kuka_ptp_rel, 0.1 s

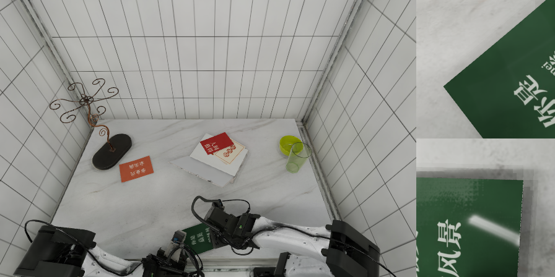R joints 62 72 34 -31 5 45, 134 -85 35, 24 28 -93, 30 -93 -20, 30. L joints -96 90 26 -6 -50 -62, 100 48 13, 74 -30 -61, -41 -91 -4, 6. Camera -116 -53 876, 65 0 -76, 0 -100 0

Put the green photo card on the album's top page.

R: PTP_REL {A1 -1.94, A2 -2.47, A3 -1.29, A4 0.78, A5 -3.13, A6 -0.47}
R: GRIP(30.6)
L: PTP_REL {A1 0.06, A2 -0.06, A3 -0.34, A4 0.10, A5 -0.20, A6 0.13}
L: GRIP(6.6)
